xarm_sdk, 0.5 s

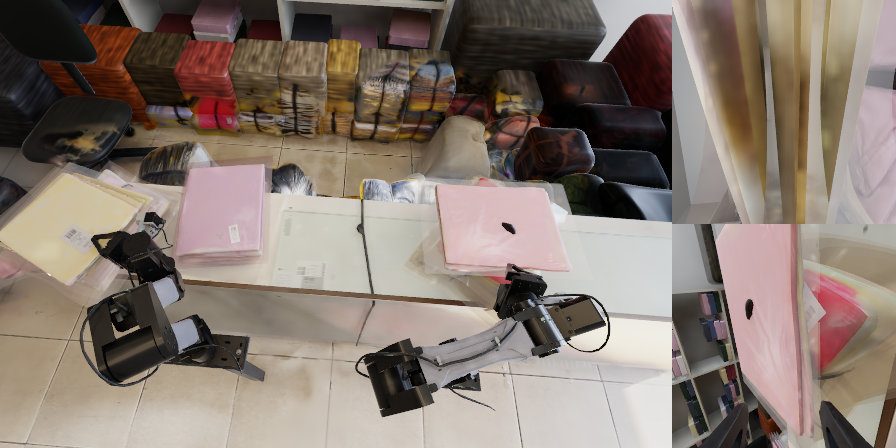R 182 -413 202, 80 -9 -59, -59 6 -81, 53. L 205 547 174, 31 95 -7, -4 -6 -100, 30. Camera -111 -38 937, 48 3 -88, 8 -100 1
right.set_servo_cartesian([182.1, -413.0, 202.4, -126.2, -0.2, -96.4])
right.set_gripper_position(492)
left.set_servo_cartesian([204.9, 546.6, 173.8, -94.0, 1.0, -18.4])
left.set_gripper_position(274)

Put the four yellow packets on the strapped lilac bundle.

right.set_servo_cartesian([182.0, -413.0, 202.3, -126.2, -0.1, -96.4])
right.set_gripper_position(498)
left.set_servo_cartesian([204.2, 545.7, 171.1, -94.1, 1.5, -18.8])
left.set_gripper_position(228)
